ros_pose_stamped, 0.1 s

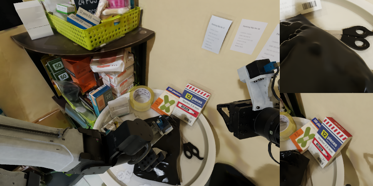R 218 -188 236, 78 23 -58, 28 -96 0, 43. L 180 -22 66, 46 -60 -65, -81 -58 -3, 72. Camera -28 12 534, 68 7 -73, 9 -100 -1
right_pose: {position: {x: 0.2184, y: -0.1883, z: 0.2358}, orientation: {x: -0.879, y: -0.124, z: -0.455, w: 0.065}}
right_gripper: {position: 0.0435}
left_pose: {position: {x: 0.1797, y: -0.0216, z: 0.0660}, orientation: {x: 0.806, y: -0.422, z: 0.376, w: 0.176}}
left_gripper: {position: 0.0715}

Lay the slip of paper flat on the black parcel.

right_pose: {position: {x: 0.2183, y: -0.1881, z: 0.2357}, orientation: {x: -0.879, y: -0.125, z: -0.455, w: 0.065}}
right_gripper: {position: 0.0438}
left_pose: {position: {x: 0.1861, y: 0.0010, z: 0.1013}, orientation: {x: 0.819, y: -0.407, z: 0.372, w: 0.157}}
left_gripper: {position: 0.0664}
